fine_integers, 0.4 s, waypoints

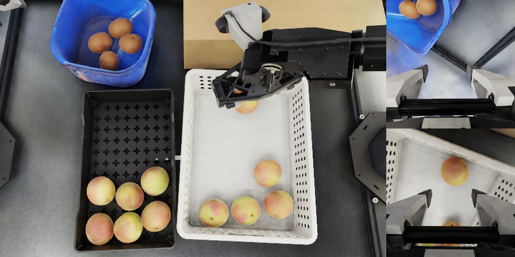R 116 -129 107, 12 -4 -99, 28 -96 8, 60. L 245 324 182, 43 -25 -87, -34 85 -41, 61. Camera -127 -1 691, 28 -3 -96, -1 -100 2
11610,-12854,10718,30438,4465,1783,6031,24550,32433,18240,-6069,26462,-4932,6060

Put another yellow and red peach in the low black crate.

13081,-13612,3952,30597,2478,1880,6075,24543,32430,18260,-6063,26457,-4939,6040
